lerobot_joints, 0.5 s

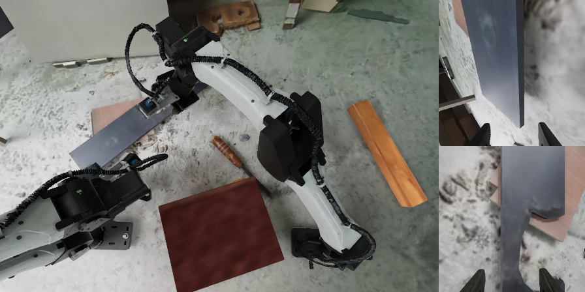R joints 43 150 141 -64 -30 -91, 355 136 72, -16 53 -83, 68 67 30, 49. L joints -52 65 23 -58 -46 -7, 155 310 64, 49 55 -68, -54 -42 -73, 44. Camera 94 -28 597, 27 2 -96, 3 -100 -1
{"right_j1.pos": 43.0, "right_j2.pos": 150.2, "right_j3.pos": 140.6, "right_j4.pos": -63.7, "right_j5.pos": -30.0, "right_j6.pos": -91.2, "right_grip.pos": 52, "left_j1.pos": -51.7, "left_j2.pos": 65.1, "left_j3.pos": 22.9, "left_j4.pos": -58.2, "left_j5.pos": -46.1, "left_j6.pos": -7.5, "left_grip.pos": 47}

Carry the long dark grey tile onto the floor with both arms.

{"right_j1.pos": 42.8, "right_j2.pos": 150.6, "right_j3.pos": 141.2, "right_j4.pos": -64.8, "right_j5.pos": -30.6, "right_j6.pos": -91.9, "right_grip.pos": 52, "left_j1.pos": -51.7, "left_j2.pos": 65.1, "left_j3.pos": 22.9, "left_j4.pos": -58.2, "left_j5.pos": -46.1, "left_j6.pos": -7.5, "left_grip.pos": 46}
